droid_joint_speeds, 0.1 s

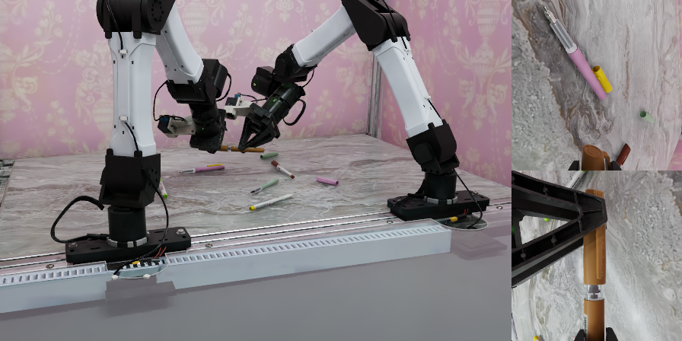R joints 27 119 86 -43 -46 -12, 330 0 85, -18 72 -67, 63 -44 -64, 10. L joints -38 96 49 5 -12 -93, 364 67 84, 69 -27 -67, 57 -37 74, 16. Camera -898 383 376, 91 -31 -26, -32 -95 0

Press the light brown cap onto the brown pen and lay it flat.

[0.02, -0.03, 0.02, 0.26, -0.03, 0.02, 1.00, -0.08, 0.01, 0.02, 0.01, 0.25, 0.01, 1.00]
